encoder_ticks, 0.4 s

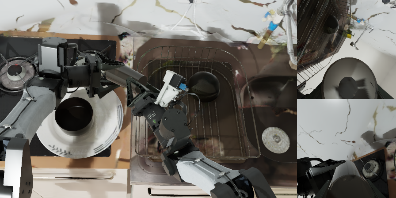R joints 27 92 36 57 -2 49, 404 -13 225, 87 49 3, 34 -56 -76, 53. L joints -6 106 75 -4 64 -85, 438 34 211, 27 -93 -26, 50 -9 86, 58. Camera -14 2 915, 47 -6 -88, -1 -100 7
2359,3093,2462,2701,2025,2609,53,1983,3258,2899,2005,2777,1083,58

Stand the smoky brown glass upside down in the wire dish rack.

2359,3097,2462,2707,2024,2609,37,1984,3258,2899,2005,2775,1085,47
